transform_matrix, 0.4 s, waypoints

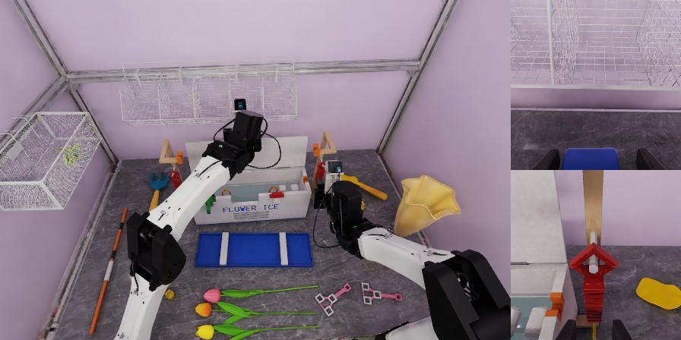R 439 -222 179, 95 1 -30, 1 -100 0, 30. L 565 22 282, 91 1 -42, 1 -100 0, 60. Camera -62 11 809, 67 -3 -74, -5 -100 -1
right matrix: 0.304 0.013 0.952 0.439 0.005 -1.000 0.012 -0.222 0.953 0.001 -0.305 0.179; gripper: 0.030
left matrix: 0.422 0.011 0.907 0.565 0.004 -1.000 0.010 0.022 0.907 -0.001 -0.422 0.282; gripper: 0.060

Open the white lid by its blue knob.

right gripper: 0.031
left matrix: 0.414 0.009 0.910 0.556 0.007 -1.000 0.007 0.021 0.910 0.003 -0.414 0.289; gripper: 0.036
